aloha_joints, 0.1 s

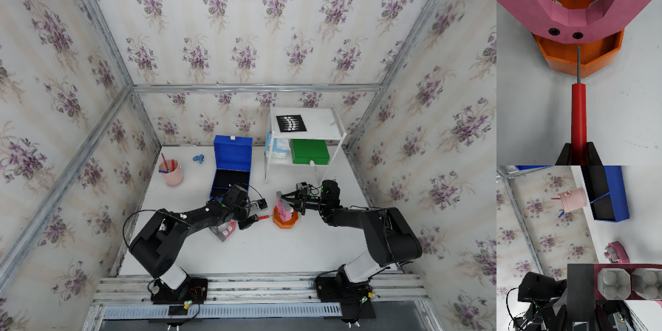R joints 8 93 31 38 -65 84, 309 -104 136, 26 95 -18, -30 -10 -95, 21. L joints -38 93 48 -9 25 30, 254 15 64, 15 -65 -74, -97 -23 1, 12. Camera -119 65 882, 63 -2 -77, -1 -100 1
[-0.657, 1.628, 0.830, -0.162, 0.444, 0.526, 0.13, 0.141, 1.625, 0.544, 0.659, -1.131, 1.458, 0.22]

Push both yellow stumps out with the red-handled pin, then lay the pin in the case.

[-0.671, 1.646, 0.847, -0.157, 0.433, 0.511, 0.00, 0.141, 1.625, 0.544, 0.659, -1.131, 1.458, 0.00]
